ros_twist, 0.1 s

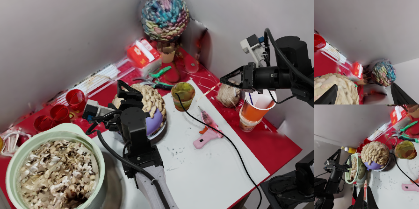R 273 -59 291, 55 72 -42, 14 -58 -80, 3. L 357 222 250, 99 1 -17, 15 -48 86, 78. Camera -227 327 1138, 49 -19 -85, -36 -93 0

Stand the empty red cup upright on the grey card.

right_twist: {linear: {x: -0.055, y: -0.101, z: -0.008}, angular: {x: -0.67, y: -0.30, z: -0.14}}
right_gripper: {position: 0.000}
left_twist: {linear: {x: 0.072, y: 0.059, z: -0.079}, angular: {x: 0.57, y: 0.10, z: -0.46}}
left_gripper: {position: 0.079}
